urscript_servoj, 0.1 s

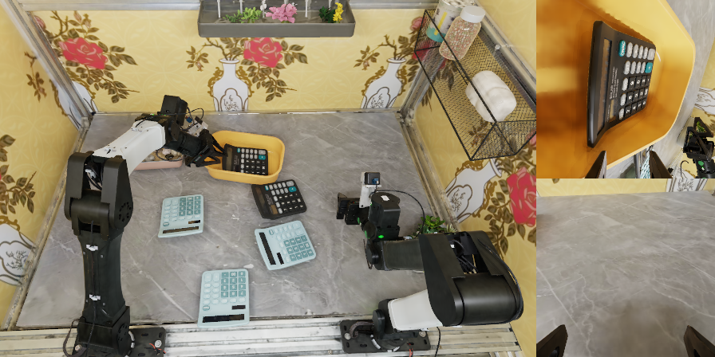R joints 2 84 14 42 0 3, 345 -295 67, 89 2 -46, 0 -100 -5, 93. L joints -12 130 104 -43 41 -31, 476 92 99, 15 -70 -70, 12 -69 71, 33. Camera -108 -15 829, 57 -4 -82, -4 -100 2
servoj([0.0381, 1.4636, 0.2463, 0.7263, 0.0027, 0.0519]) # right
rq_move(0) # right
servoj([-0.2133, 2.2653, 1.8218, -0.7524, 0.7175, -0.5385]) # left
rq_move(163) # left

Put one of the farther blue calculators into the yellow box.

servoj([-0.2713, 2.0569, 1.6505, -0.7628, 0.5927, -0.5999]) # left
rq_move(161) # left
